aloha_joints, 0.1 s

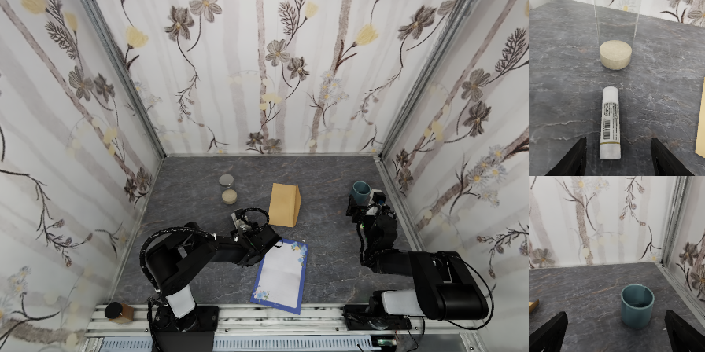R joints 0 79 12 63 4 2, 360 -317 169, 99 -8 -8, -8 -100 -2, 86. L joints -52 99 41 -7 -55 -64, 304 139 64, 80 30 -52, 37 -93 4, 55. Camera -132 57 900, 64 0 -77, -1 -100 0
[-0.904, 1.726, 0.715, -0.122, -0.958, -1.109, 0.65, -0.005, 1.383, 0.201, 1.104, 0.078, 0.031, 1.00]

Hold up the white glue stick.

[-0.902, 1.737, 0.716, -0.161, -0.992, -1.113, 0.64, -0.005, 1.383, 0.201, 1.104, 0.078, 0.031, 1.00]
